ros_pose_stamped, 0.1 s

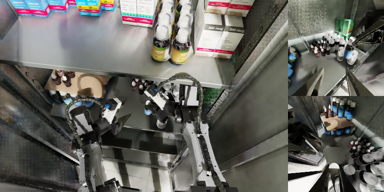R 334 32 192, 35 77 -53, 91 -41 1, 23. L 304 131 163, 74 -60 -29, -62 -78 2, 52. Camera -3 9 843, 50 7 -87, 14 -99 0
right_pose: {position: {x: 0.3343, y: 0.0323, z: 0.1920}, orientation: {x: -0.733, y: -0.476, z: -0.410, w: 0.261}}
right_gripper: {position: 0.0226}
left_pose: {position: {x: 0.3038, y: 0.1307, z: 0.1625}, orientation: {x: 0.761, y: -0.258, z: 0.559, w: 0.205}}
left_gripper: {position: 0.0520}

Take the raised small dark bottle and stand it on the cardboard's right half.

right_pose: {position: {x: 0.3343, y: 0.0323, z: 0.1919}, orientation: {x: -0.733, y: -0.476, z: -0.410, w: 0.261}}
right_gripper: {position: 0.0153}
left_pose: {position: {x: 0.2994, y: 0.0863, z: 0.1626}, orientation: {x: 0.708, y: -0.326, z: 0.578, w: 0.244}}
left_gripper: {position: 0.0526}
